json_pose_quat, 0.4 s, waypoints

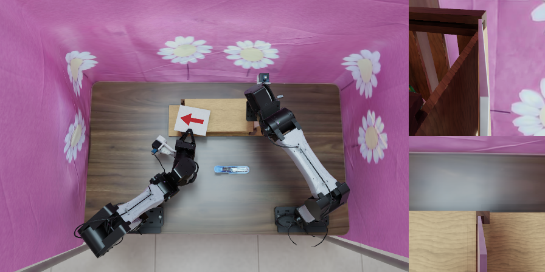R 380 -126 224, 49 0 -87, 0 -100 0, 3. L 301 107 139, 93 -19 -32, 32 -6 95, 3. Camera 82 57 1314, 17 0 -99, 0 -100 0
{"right": {"position": [0.380, -0.126, 0.224], "rotation": [0.002, -0.968, -0.002, -0.252], "gripper": 0.003}, "left": {"position": [0.301, 0.107, 0.139], "rotation": [0.451, 0.630, 0.514, 0.368], "gripper": 0.003}}

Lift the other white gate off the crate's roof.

{"right": {"rotation": [0.001, -0.968, -0.001, -0.252], "gripper": 0.000}, "left": {"position": [0.301, 0.112, 0.138], "rotation": [0.450, 0.625, 0.517, 0.373], "gripper": 0.000}}
